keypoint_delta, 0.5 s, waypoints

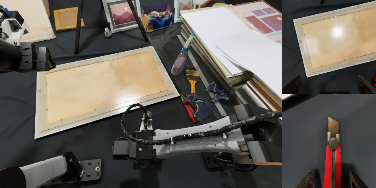R 40 603 129, 4 90 44, 100 0 -8, 57. L -298 320 270, -3 89 45, 100 -2 9, 93. Camera 624, 3 87 49, 100 -4 0

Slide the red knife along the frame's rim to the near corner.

R501503500504500499495499501
